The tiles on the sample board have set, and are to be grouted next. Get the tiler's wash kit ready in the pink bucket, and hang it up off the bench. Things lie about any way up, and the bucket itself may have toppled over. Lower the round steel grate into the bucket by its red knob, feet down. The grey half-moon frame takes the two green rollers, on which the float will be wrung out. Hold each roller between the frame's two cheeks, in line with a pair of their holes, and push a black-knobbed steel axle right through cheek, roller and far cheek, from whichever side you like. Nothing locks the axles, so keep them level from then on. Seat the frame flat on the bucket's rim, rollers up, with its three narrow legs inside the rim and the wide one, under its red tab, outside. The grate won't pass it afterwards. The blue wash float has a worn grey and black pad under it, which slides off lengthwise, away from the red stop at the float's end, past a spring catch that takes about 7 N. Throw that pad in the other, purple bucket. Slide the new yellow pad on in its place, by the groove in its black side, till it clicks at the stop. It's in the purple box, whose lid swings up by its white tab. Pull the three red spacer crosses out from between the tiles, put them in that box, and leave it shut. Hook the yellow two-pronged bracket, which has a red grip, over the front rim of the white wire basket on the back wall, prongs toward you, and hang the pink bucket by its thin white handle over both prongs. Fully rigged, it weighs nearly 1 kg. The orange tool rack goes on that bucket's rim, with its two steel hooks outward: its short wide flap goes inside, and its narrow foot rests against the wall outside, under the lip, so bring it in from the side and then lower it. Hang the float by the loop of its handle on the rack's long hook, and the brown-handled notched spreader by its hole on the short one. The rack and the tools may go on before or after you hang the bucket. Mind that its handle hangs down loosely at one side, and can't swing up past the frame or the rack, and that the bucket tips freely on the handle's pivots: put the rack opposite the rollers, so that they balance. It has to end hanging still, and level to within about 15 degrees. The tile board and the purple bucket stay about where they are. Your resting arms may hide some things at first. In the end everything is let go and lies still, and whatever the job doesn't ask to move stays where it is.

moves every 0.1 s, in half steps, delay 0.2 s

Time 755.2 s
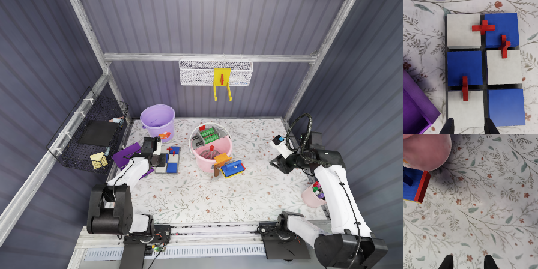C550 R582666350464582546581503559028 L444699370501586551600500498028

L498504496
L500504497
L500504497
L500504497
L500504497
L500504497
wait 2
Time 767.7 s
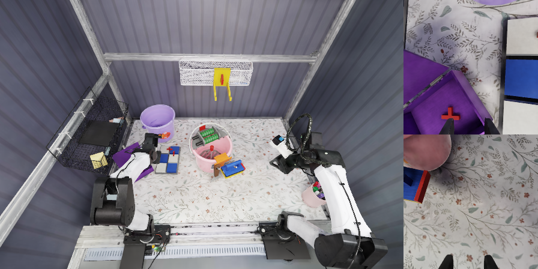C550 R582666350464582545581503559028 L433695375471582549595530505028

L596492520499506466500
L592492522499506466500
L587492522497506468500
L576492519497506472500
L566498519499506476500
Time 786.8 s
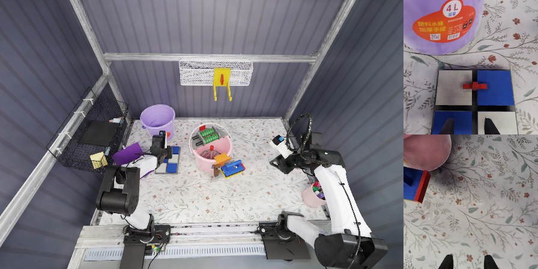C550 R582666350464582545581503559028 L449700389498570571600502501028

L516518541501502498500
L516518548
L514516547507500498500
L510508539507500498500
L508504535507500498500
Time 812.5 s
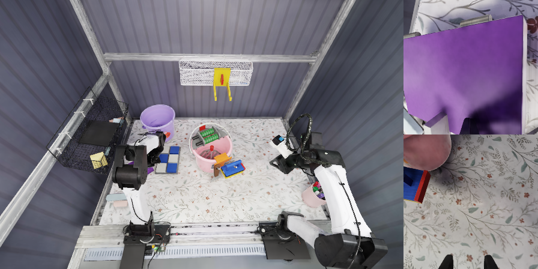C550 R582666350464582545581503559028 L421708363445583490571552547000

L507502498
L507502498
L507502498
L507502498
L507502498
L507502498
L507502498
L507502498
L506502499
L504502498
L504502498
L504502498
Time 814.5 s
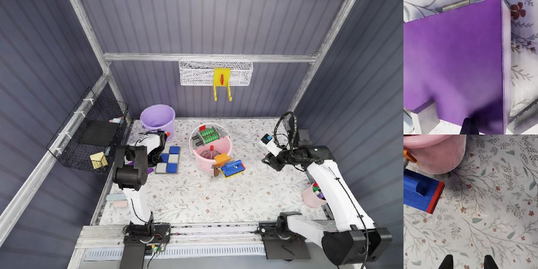C550 R572665354463582543570494571028 L426708363452587489574547548000

R452466559524486479500 L488434506503498515500
R454468553520486480500 L485440506503500515500
R451468556522484479500 L483446505503500515500
R450466557523482477500 L479452504503500515500
R453468550523482480500 L478452506505500517500
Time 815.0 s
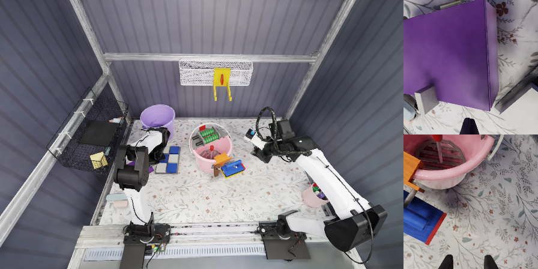C550 R560661362466582546558479579028 L430703364454588489575545548000

R449468552524480479500 L477460507505502517500
R445468554524478476500 L475466506502502517500
R449470549522480479500 L474468507502502517500
R445474551523478477500 L472468506502502517500
R445476551523476474500 L473468509503502515500
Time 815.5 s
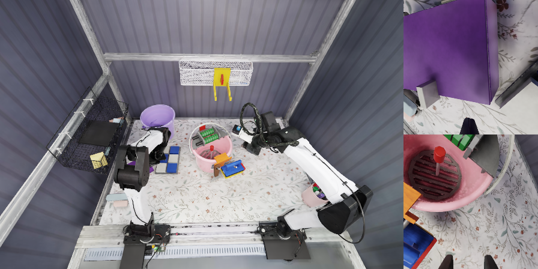C550 R549657370469581550542465584028 L430702363454588488575546548000

R451476546522480479500 L473468509503502515500
R447480548521478476500 L473468509503502515500
R445482548521476473500 L473466509504502518500
R448482543520478478500 L473466509504502518500
R445490544519476476500 L473470509505502517500
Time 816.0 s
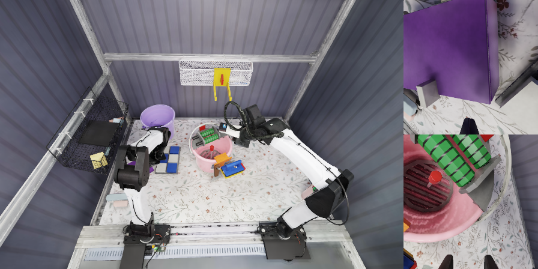C550 R537653378471579553524452584028 L430702363454588488575546548000

R445494544518474474500 L472472506502502517500
R449492542517478478500 L471472508502502517500
R445500541519476476500 L473472509505502517500
R443506544521474473500 L473472509505502517500
R449500539520478478500 L473474509505502517500
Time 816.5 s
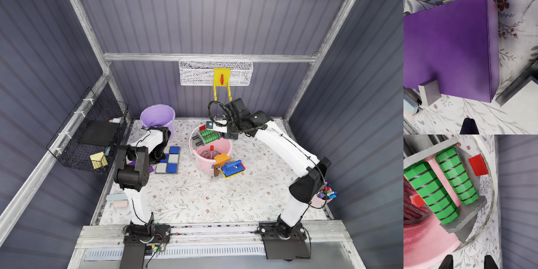C550 R525651386471577556504442581028 L430701363454588487575546548000

R448506540519480479500 L473474509505502517500
R455506538518482481500 L473474509505502517500
R452502541519482482500 L473474509505502517500
R465504531515486487500 L473474509505502517500
R470506525513488487500 L474474507503502515500
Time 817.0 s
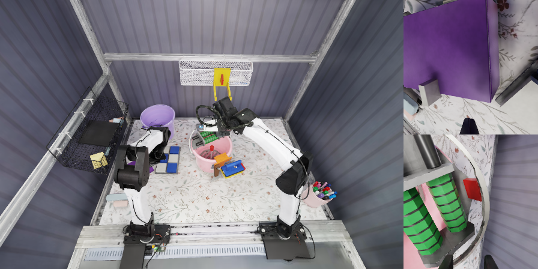C550 R514653393471575559484435575028 L430701363454588488575546548000

R474504523513490490500 L478478506503502512500
R470502525512492491500 L485484503503502510500
R473506522512492491500 L489488501501502508500
R474506520509494492500 L490488500501502506500
R478508518509494492500 L490490500
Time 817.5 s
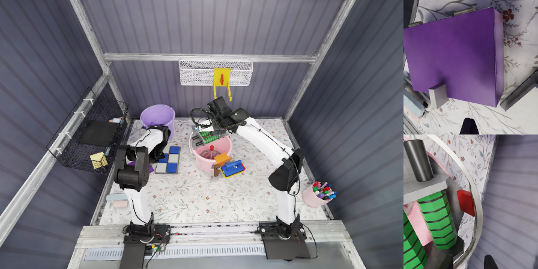C550 R510654396471574560476433571028 L428700364450586489573549548000

R478506518509494492500 L490490500
R483508515508496493500 L492490501
R489506511507496495500 L493490499
R493506509504498495500 L493490499
R493504509 L492490501
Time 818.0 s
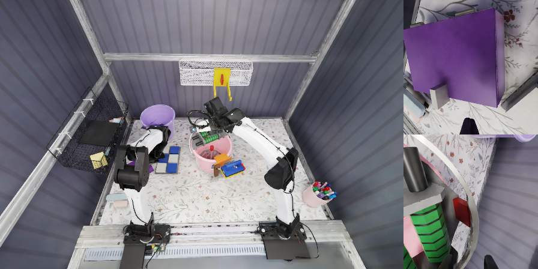C550 R508656397471574561471433568028 L428699364449586489573549548000

R494504508 L492490501
R494506508 L492490501
R495508506 L493490499
R495508506 L492490501
R495508506 L493490499
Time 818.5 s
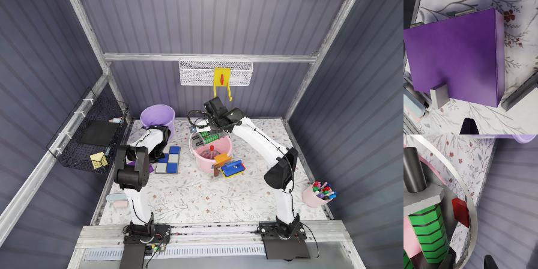C550 R507655398471574561470432567028 L428699364449586489573549548000

R495508506 L494492501
R495508506 L494492501
R495506506 L494492501
R493504505 L494492501
R495498503 L494494501
R498492503 L494492501
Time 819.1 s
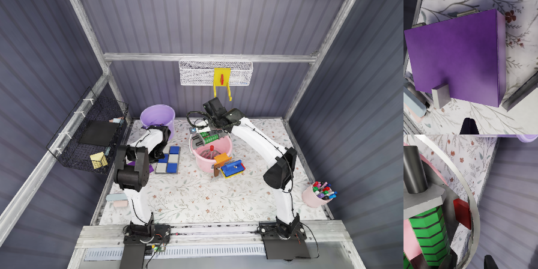C550 R507657398472574561469433568028 L428699364449585489573549548000

R498492503 L494494501
R498494503 L496494502
R499494502 L496496502
R499494502 L496496502
R499494502 L497496500
R499494502 L497496500
R499494502 L497496500
R499494502 L497496500
R499494502 L497496500
R499494502 L496498502
R499494502 L497498500
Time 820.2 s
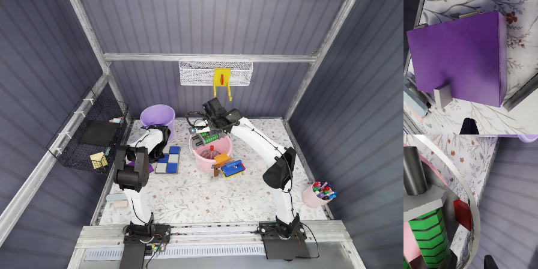C550 R507657398473574561469433567028 L428698364448585490572550548000

R499494502
R499494502
R499496502
R497496500
R499496502
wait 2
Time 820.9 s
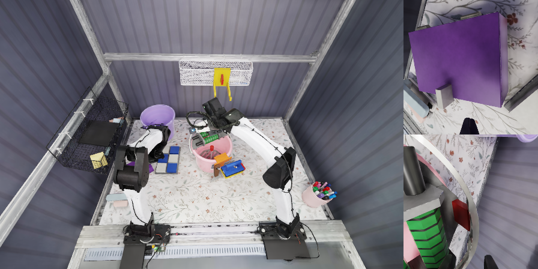C550 R507657398473574562469432567028 L428698364448585490572550547000

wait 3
R499504504
R498508509
R494518518
R490526525
R493524522
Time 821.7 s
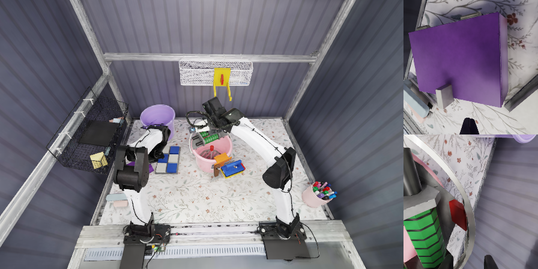C550 R506656399472573562469432566028 L428698364448585490572550547000

R494524521500500500500
R495518519
R492516519
R495520519
R498520519
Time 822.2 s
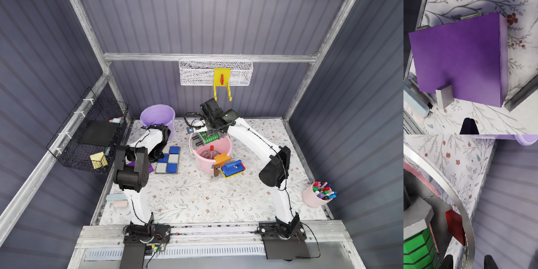C550 R504660402472573562469432566028 L428698364448585490572550547000

R499516517
R501512518
R502512520
R505512517
R506510515
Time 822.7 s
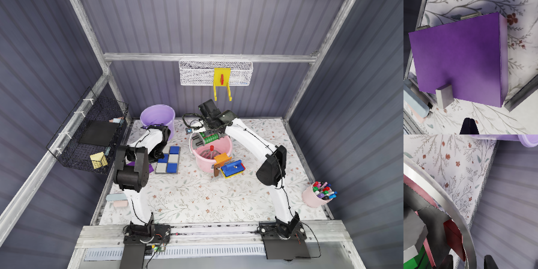C550 R502663404472573562468432566028 L428698364448585490572550547000

R509508512
R509506512
R509506512
R508506509
R508508509
R508508509
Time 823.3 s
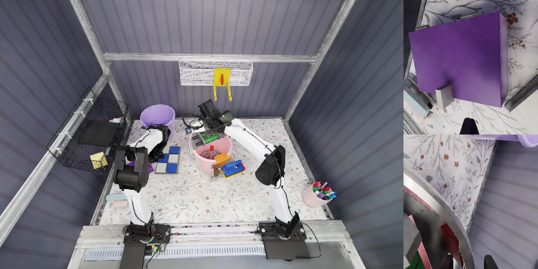C550 R501663405472573563468431565028 L428698364448585490572550547000

R508508509
R508508509
R509508507
R509508507
R508508506
R506508505
R505508504
R505508504
R503508502
R503508502
R503508502
R503508502
R502508501
R500506500
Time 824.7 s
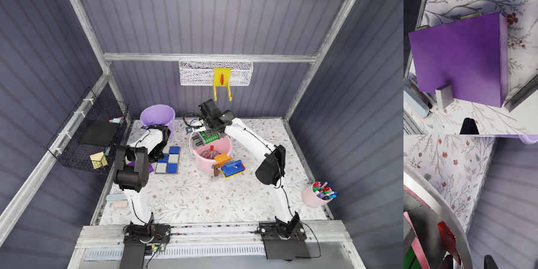C550 R502663406472572563469431565028 L428698364448585490572550547000

R498506499
R498504499
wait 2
R501502498500498500495
R501502498500498500495
R501502498500498500495
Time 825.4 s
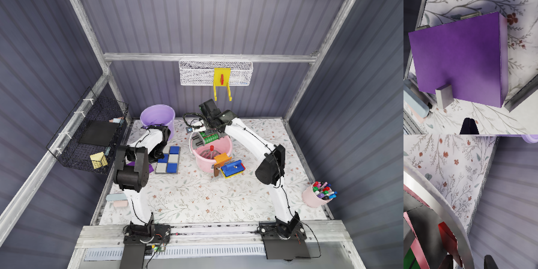C550 R502664406472573563469432566028 L428698364448585490572550547000

R502500497500500500495
R502500497500500500495
R502500497500500500495
R502498497500500500495
R502498497500500500495
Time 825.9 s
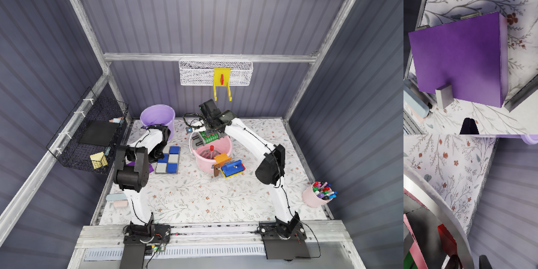C550 R502664406472573563469431566019 L428698364448585490572550547000

R502496497500500500495
R501496498502500501495
R501494498502500501495
R502496497500500500495
R502496497500500500495
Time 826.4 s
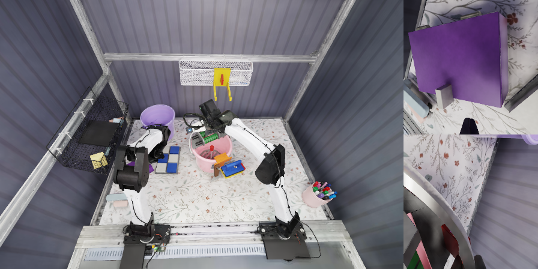C550 R502665406472573562469432566011 L428698364448585490572550547000

R502496497500500500495
R502496497500500500508
R502496497
R502496497
R502496497
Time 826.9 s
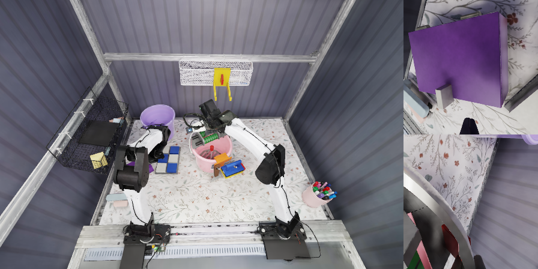C550 R502665406472573562469432566011 L428698364448585490572550547000

R502496497
R502496497
R502496497
R502496497
R502496497
R502496497
R502496497
R504496498
R502498497
R505482494503500502500
R506468492506500505500
R506466489509500505500
R503466487509500505500
R504466485511500506500
R504468485513500505500
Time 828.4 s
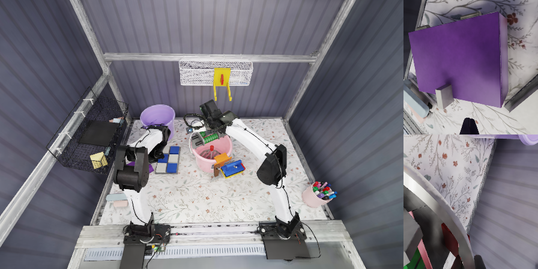C550 R502664406470571563469430564011 L428698364448585490572550547000

R505468487513500505500
R506470489513502505500
R507474491512502504500
R507474491513504503500
R507474488515504504500
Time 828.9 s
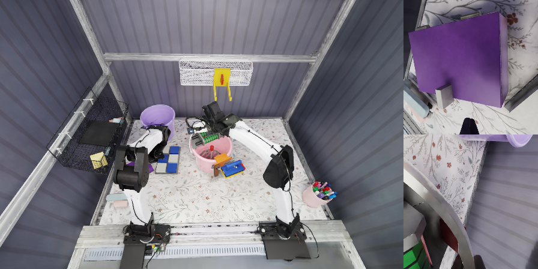C550 R503662404467567567471426560010 L428698364448585490572550547000

R510474487515504504500
R510472485516504505500
R511472483519504505500
R512470479522504507500
R514470475524504509500
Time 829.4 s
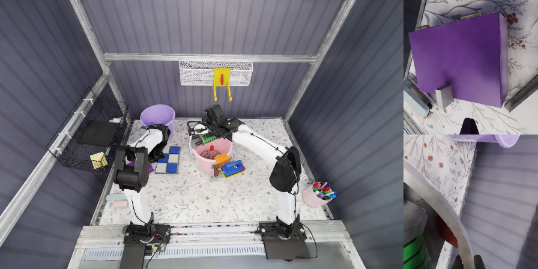C550 R504659403465560572474420554010 L428698364448585490572550547000

R514470473525504510500
R515474474527504508500
R515476474527504508500
R515478474527504508500
R517480472527504508500
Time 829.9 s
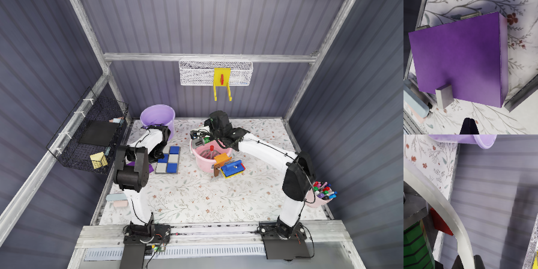C550 R506655398460545580481411541010 L428698364448585490572550547000

R517482472525506510500
R517484472525506510500
R518486471525506510500
R518488471527506508500
R519490469525506507500
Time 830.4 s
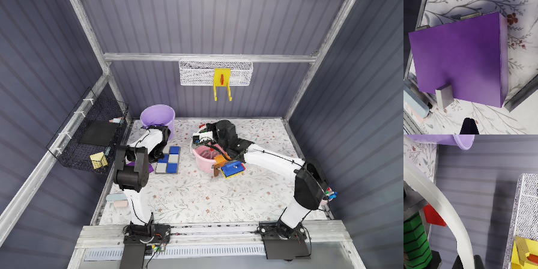C550 R508651392457526586489403524009 L428698364448585490572550547000

R517492472524506509500
R517494475521506506500
R514496478516506505500
R513498480515506504500
R515500481513506505500
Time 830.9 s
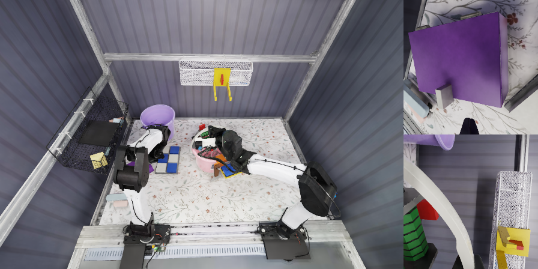C550 R510649388456511589495401510009 L428698364448585490572550547000

R515500481512506504500
R511500486509506502500
R511502489507506501500
R510504490504506501500
R509504492503506500508
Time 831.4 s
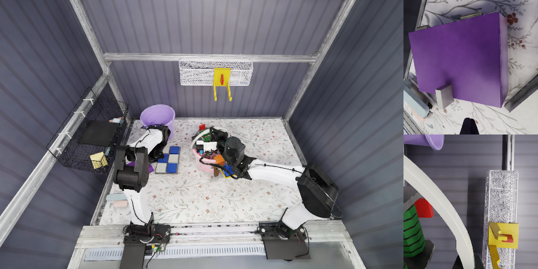C550 R511649385456502590499400501009 L428698364448585490572550547000

R508504493
R508506496
R507506495
R508506496
R508506496
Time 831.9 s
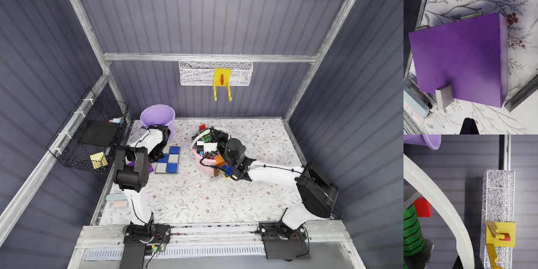C550 R512649384456499590500400499009 L428698364448585490572550547000

R508506496
R508506496
R507506495
R507506498
R506506499
R506506499
R506506499
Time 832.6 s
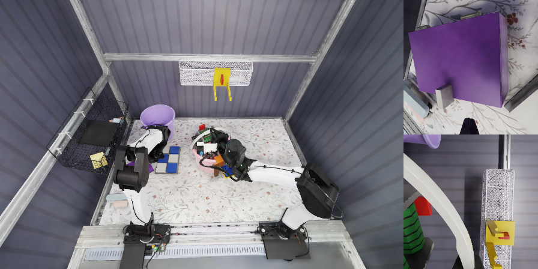C550 R512649384457499590500400499009 L427698364448585490572550547000

R506506499
R504506501
R504506501
R504504501
R504504501
R504506501
R504506501
R504506501498502499490
R504506501
R504506501
R504506501
R504506501
